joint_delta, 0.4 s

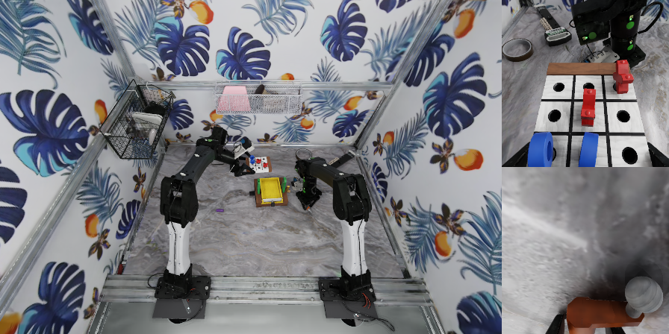R joints 16 128 97 -74 2 -13, 349 -214 15, -26 -11 -96, 47 -88 -3, 32. L joints -13 123 112 -52 57 54, 443 58 205, 4 -87 -49, -99 -9 9, 79. Camera -137 54 907, 63 0 -78, 1 -100 0

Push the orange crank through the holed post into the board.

R502494498502500501501 L429441402654443413487
